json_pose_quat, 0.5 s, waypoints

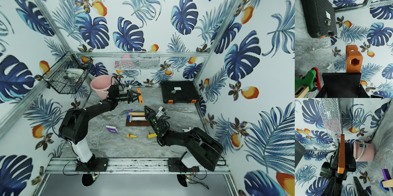R 323 -53 220, 87 48 12, 10 5 -99, 29. L 430 5 231, 25 -96 -14, -7 -16 98, 37. Camera -56 -61 808, 63 0 -78, 0 -100 0
{"right": {"position": [0.323, -0.053, 0.220], "rotation": [0.644, -0.573, 0.335, -0.380], "gripper": 0.029}, "left": {"position": [0.430, 0.005, 0.231], "rotation": [0.646, 0.752, 0.057, 0.118], "gripper": 0.037}}

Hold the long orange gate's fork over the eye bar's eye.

{"right": {"position": [0.329, -0.050, 0.225], "rotation": [0.674, -0.543, 0.358, -0.349]}, "left": {"rotation": [0.645, 0.753, 0.058, 0.118], "gripper": 0.000}}
